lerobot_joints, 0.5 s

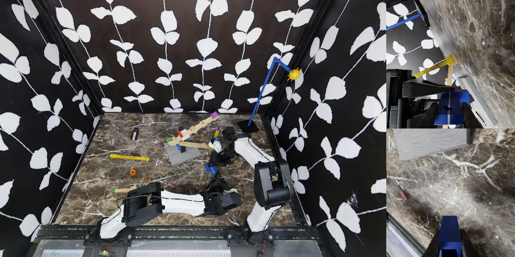R joints 12 99 70 -55 -31 -2, 303 -151 88, -3 52 -86, 26 -82 -51, 22. L joints -80 130 89 -9 -64 68, 242 -170 91, 93 -11 -34, -26 45 -86, 30. Camera -118 -48 892, 64 -1 -77, 0 -100 1
{"right_j1.pos": 11.9, "right_j2.pos": 99.5, "right_j3.pos": 70.1, "right_j4.pos": -55.1, "right_j5.pos": -30.5, "right_j6.pos": -2.5, "right_grip.pos": 23, "left_j1.pos": -80.0, "left_j2.pos": 129.6, "left_j3.pos": 89.2, "left_j4.pos": -8.7, "left_j5.pos": -64.2, "left_j6.pos": 68.3, "left_grip.pos": 32}

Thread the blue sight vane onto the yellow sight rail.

{"right_j1.pos": 11.9, "right_j2.pos": 99.5, "right_j3.pos": 70.1, "right_j4.pos": -55.1, "right_j5.pos": -30.5, "right_j6.pos": -2.5, "right_grip.pos": 42, "left_j1.pos": -80.0, "left_j2.pos": 129.6, "left_j3.pos": 89.2, "left_j4.pos": -8.7, "left_j5.pos": -64.1, "left_j6.pos": 68.3, "left_grip.pos": 0}
